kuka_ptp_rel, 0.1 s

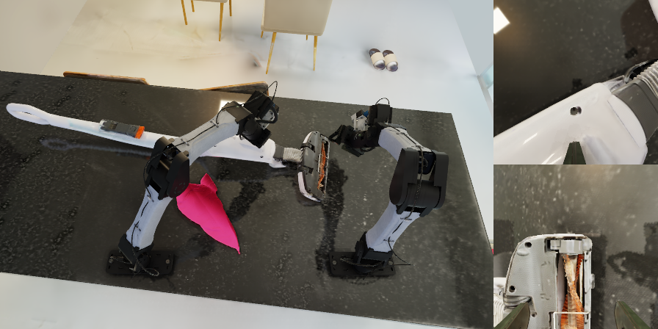R joints -6 103 67 -29 -29 17, 412 -315 91, 42 43 -80, -17 -83 -54, 69. L joints -43 132 121 -53 -1 0, 406 -28 122, 33 -29 -90, -68 -74 -1, 0. Camera -198 28 989, 50 -1 -87, 0 -100 1

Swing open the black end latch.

R: PTP_REL {A1 -0.01, A2 -0.01, A3 0.06, A4 -0.09, A5 0.01, A6 0.00}
R: GRIP(68.4)
L: PTP_REL {A1 0.10, A2 0.14, A3 -1.69, A4 1.77, A5 0.25, A6 0.06}
